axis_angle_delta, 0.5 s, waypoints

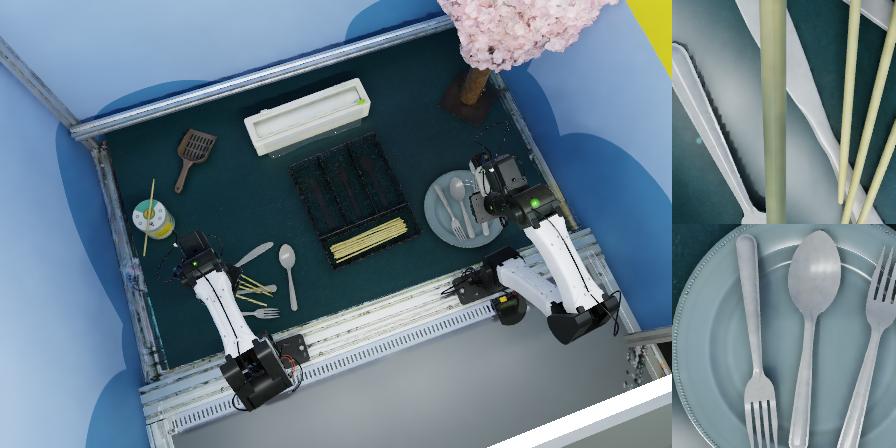R 164 -293 189, 39 0 -92, 0 -100 0, 22. L 174 339 107, -2 -1 -100, 79 -61 -1, 4. Camera -124 168 1364, 28 -10 -95, -33 -94 0

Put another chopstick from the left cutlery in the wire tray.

right position: 0.1 0.1 0.0; rotation: 0.61 0.77 -0.16 0.4; gripper: 2.3
left position: 1.4 -9.8 1.4; rotation: -0.01 -0.03 -1.00 31.6; gripper: 0.0
